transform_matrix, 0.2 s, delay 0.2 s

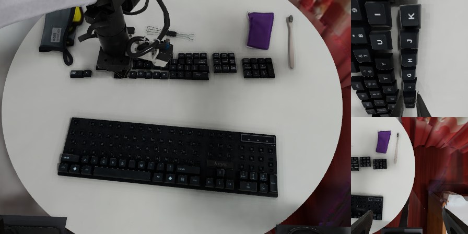R 280 -354 295, 45 2 -89, -1 -100 -3, 92. L 376 127 24, -1 1 -100, -100 1 1, 17. Camera 26 -13 535, 42 3 -91, 3 -100 -2
right matrix: 0.891 -0.008 0.455 0.280 -0.019 -1.000 0.021 -0.354 0.454 -0.028 -0.890 0.295; gripper: 0.092
left matrix: -0.011 -1.000 -0.011 0.376 -1.000 0.011 0.008 0.127 -0.008 0.011 -1.000 0.024; gripper: 0.017

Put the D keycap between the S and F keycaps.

right matrix: 0.890 -0.006 0.456 0.280 -0.018 -1.000 0.022 -0.354 0.455 -0.027 -0.890 0.296
left matrix: -0.012 -1.000 -0.013 0.376 -1.000 0.011 0.009 0.128 -0.009 0.013 -1.000 0.018; gripper: 0.013
